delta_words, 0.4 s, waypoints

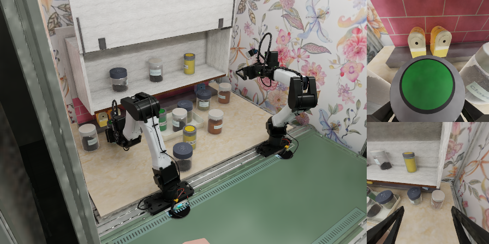R 322 588 1419, -64 27 72, 75 1 67, 85. L -340 807 1162, -43 35 83, 89 0 46, 68. Camera 866, 0 54 84, 100 0 0

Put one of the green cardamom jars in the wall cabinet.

R right 0 tipaway 0 open 1 L right 89 up 55 near 106 cw 22 close 21
